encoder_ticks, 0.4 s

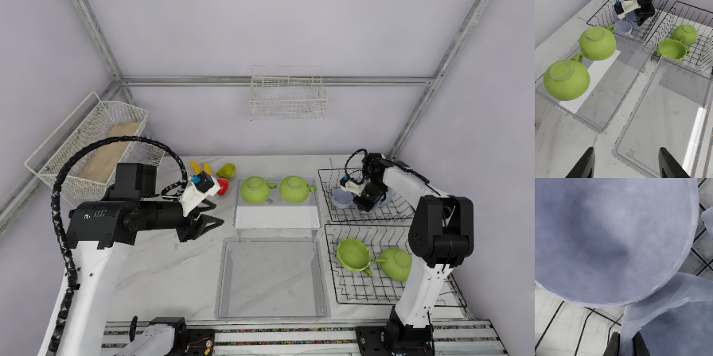R joints -1 118 92 -59 3 -43, 416 -316 57, 10 -5 -99, 66 -74 10, 11. L joints -1 66 83 -74 44 45, 231 179 321, 37 -71 -60, -88 -47 2, 46. Camera -55 59 796, 64 -1 -76, -1 -100 1
2041,3390,3100,1377,2081,1562,11,2035,2794,2992,1205,2554,2556,46

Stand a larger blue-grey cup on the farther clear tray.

2042,3390,3100,1377,2076,1565,0,1922,2884,3097,1139,2550,2339,92
